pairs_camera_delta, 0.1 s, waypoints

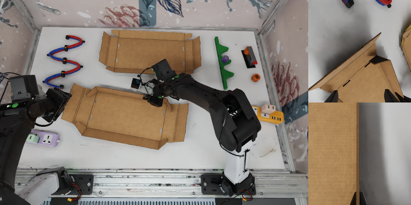R -37 -21 890, -59 22 78, 18 -91 38, 2. L -332 -1 772, 15 -14 98, 58 -79 -20, 58. Camera 847, 2 -38 -92

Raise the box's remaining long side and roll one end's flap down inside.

R: position x=+1 y=+0 z=+1 rotation rx=+0.5 ry=+0.4 rz=+0.1 grip=-2 | L: position x=-8 y=+25 z=+0 rotation rx=-9.6 ry=+3.5 rz=-13.0 grip=+5
